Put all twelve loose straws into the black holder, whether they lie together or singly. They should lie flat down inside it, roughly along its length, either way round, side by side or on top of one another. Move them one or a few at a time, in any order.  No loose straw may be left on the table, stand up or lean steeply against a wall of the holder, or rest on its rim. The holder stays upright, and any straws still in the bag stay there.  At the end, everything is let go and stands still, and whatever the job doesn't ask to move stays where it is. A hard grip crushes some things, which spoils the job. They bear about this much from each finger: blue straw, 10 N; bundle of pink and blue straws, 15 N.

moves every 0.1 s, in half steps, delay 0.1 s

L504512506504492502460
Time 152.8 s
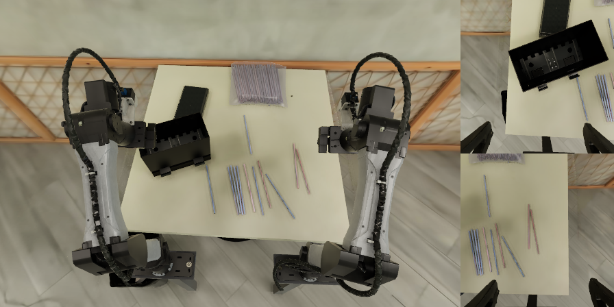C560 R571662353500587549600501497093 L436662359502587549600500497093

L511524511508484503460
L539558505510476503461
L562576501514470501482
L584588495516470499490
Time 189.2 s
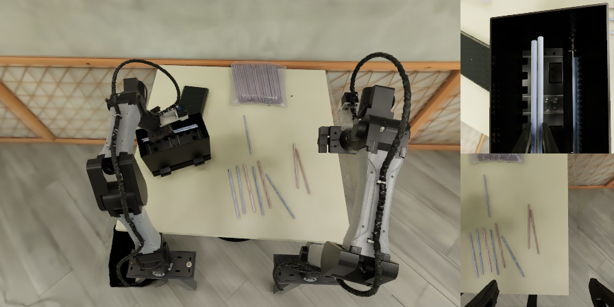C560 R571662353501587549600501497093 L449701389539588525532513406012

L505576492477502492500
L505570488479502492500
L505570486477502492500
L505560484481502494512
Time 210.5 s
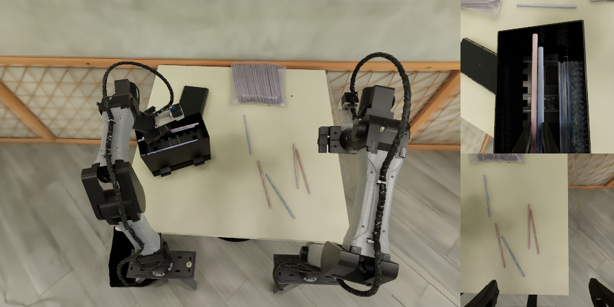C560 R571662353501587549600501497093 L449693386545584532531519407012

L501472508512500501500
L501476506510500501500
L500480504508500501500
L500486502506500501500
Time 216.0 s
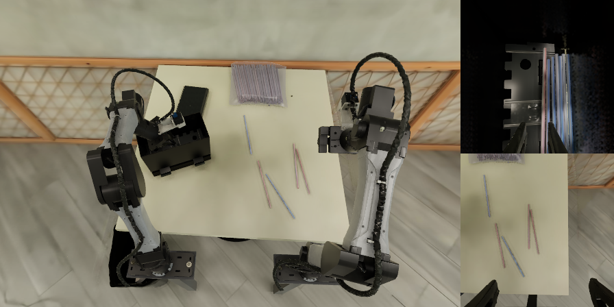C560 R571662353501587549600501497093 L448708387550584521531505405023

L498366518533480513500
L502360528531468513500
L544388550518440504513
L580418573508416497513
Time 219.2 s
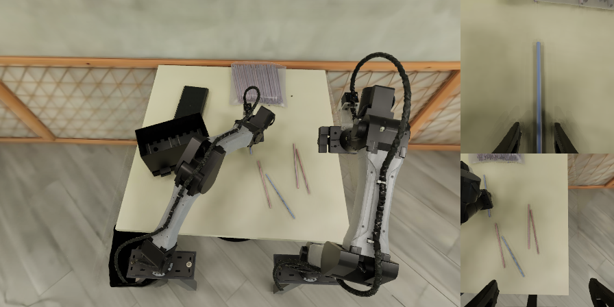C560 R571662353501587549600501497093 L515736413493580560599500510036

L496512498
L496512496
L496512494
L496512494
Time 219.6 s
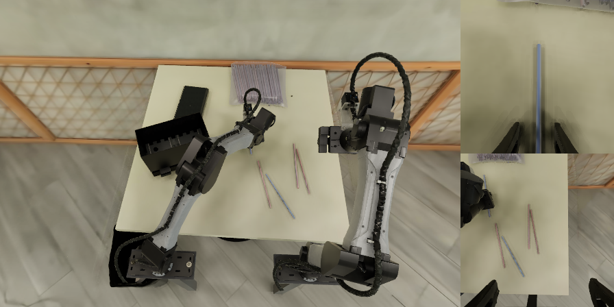C560 R571662353501587549600501497093 L515737414492578562599501512036

L495512492
L495512492
L495512492
L497512492494500502472
L495512492494500501472
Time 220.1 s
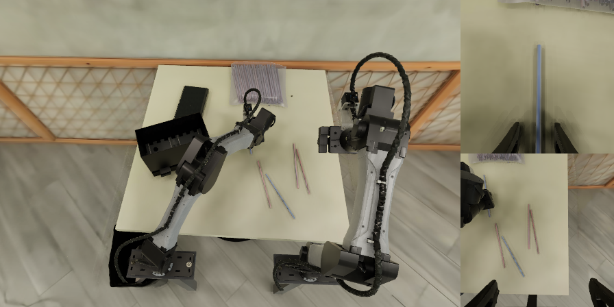C560 R571662353501587549600501497093 L515737414492577563599501512029

L497510492494502501485
L501510494494502499500
L503512492494502499500
L503510492494502499500
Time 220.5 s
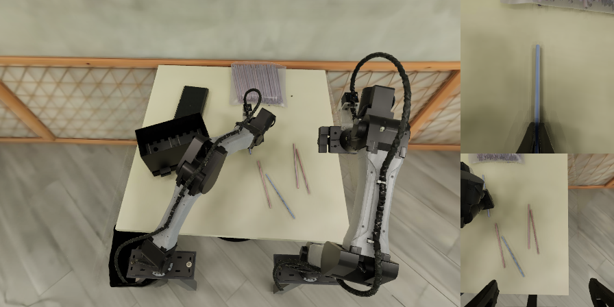C560 R571662353501587549600501497093 L515737414490577563599502513006

L512480505501502494500
L521448516509500487500
L515404511507502487500
L506360503507502489500
L489314485504510498500
L476272472502516502500
L461246465504536506500
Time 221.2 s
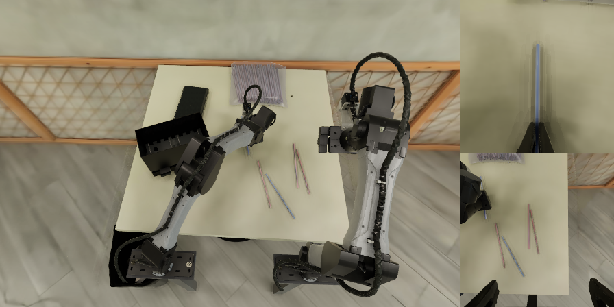C560 R571662353501587549600501497093 L513732410488581558599507511006

L447246462505550510500
L430272458505578516500
L422302452506600522500
L407338448512616521500
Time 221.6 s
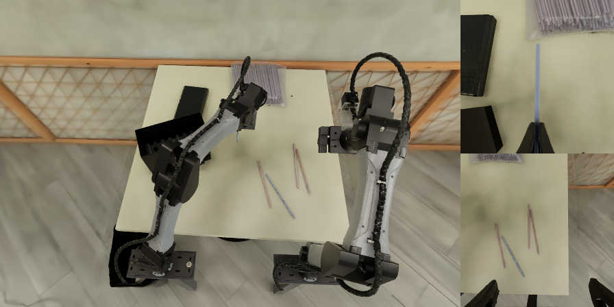C560 R571662353501587549600501497093 L504701405497581558598513487006

L401354446519622516500
L393380445527626510500
L393392447534626503500
L391428445536624499500
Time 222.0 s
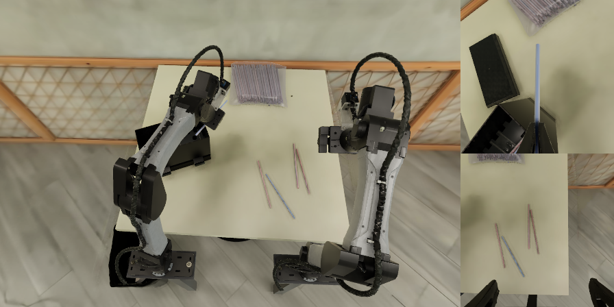C560 R571662353501587549600501497093 L481688398518583553579519442006

L391456441538620497500
L399480446534604495500
L412492451532588493500
L443484471527562492500
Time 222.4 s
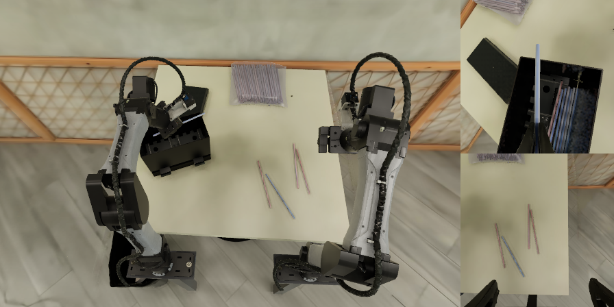C560 R571662353501587549600501497093 L455690391540581543548522415006

L465488485519540492500
L494476495517526493500
L508460499519518492500
L516450503521514492500
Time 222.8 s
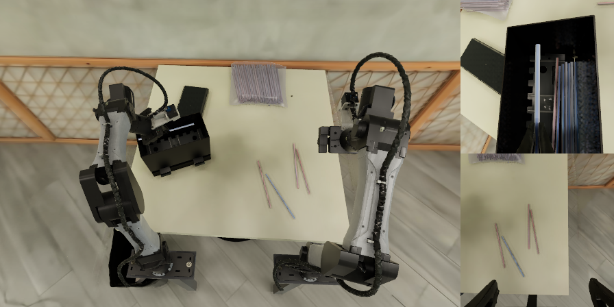C560 R571662353501587549600501497093 L446695387548580537534522408006

L516448505519510492500
L514450505517508493500
L512450505517506493500
L510452505516504495500
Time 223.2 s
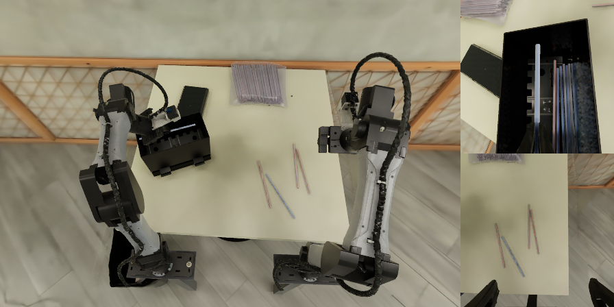C560 R571662353501587549600501497093 L447694387550578536531523408006

L506456505516502497500
L502462506514502499500
L500474504508500499500
L496490504
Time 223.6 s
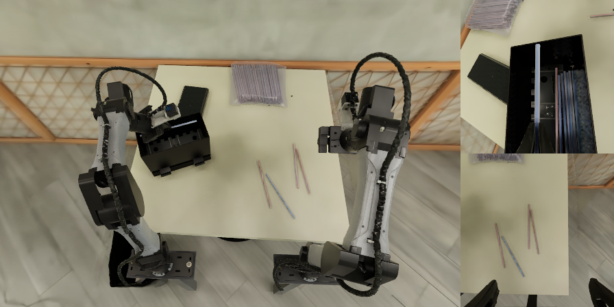C560 R571662353501587549600501497093 L449689388553575540530527409006

L496502502
L496508500
L498508500
L498508500
L498508500
L498508500
L498508500
L498508500
L498508500
L498508500
L498508500
L498506500
L498506500
L500506500
L500528500492500499500
L500546498486500495500
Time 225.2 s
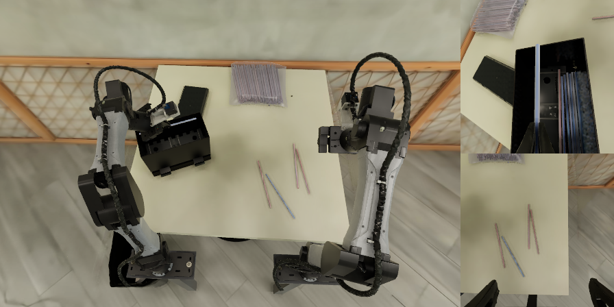C560 R571662353501587549600501497093 L449688388553574541530529409006

L500582498475500492500
L500604496467500489500
L500600496469500489500
L502586496473500488500
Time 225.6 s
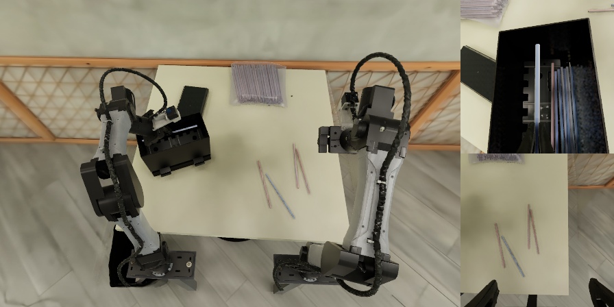C560 R571662353501587549600501497093 L448701388555577531531515406006

L505560494479502492500
L507544493485502491500
L507534493487502493500
L508530495489502493500
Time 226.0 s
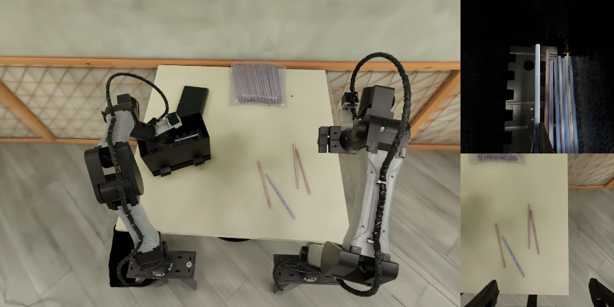C560 R571662353501587549600501497093 L448712388557579522532503405006

L508520495493502493512
L508510495496502494512
L508500495499502494508
L508496495
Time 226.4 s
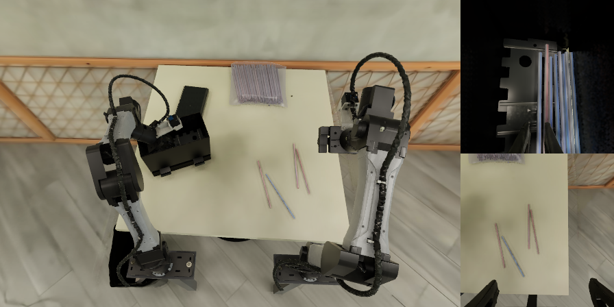C560 R571662353501587549600501497093 L448715388558579519532499405017

L508496495
L508496495
L508498495
L508498495
